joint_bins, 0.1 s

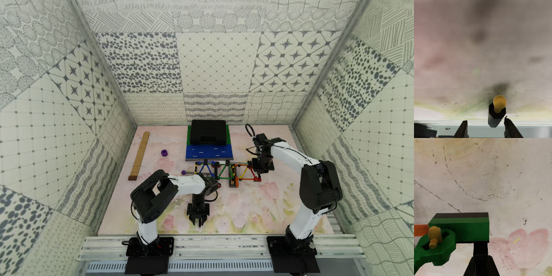R joints 15 103 76 -60 1 18, 326 -222 80, 2 0 -100, -5 -100 0, 10. L joints -51 106 57 -61 21 -46, 92 100 19, -50 3 -87, -2 -100 -2, 34. Camera -99 53 877, 64 0 -77, -1 -100 -1

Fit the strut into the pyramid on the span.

128 128 128 128 128 128 0 128 128 128 128 128 128 97
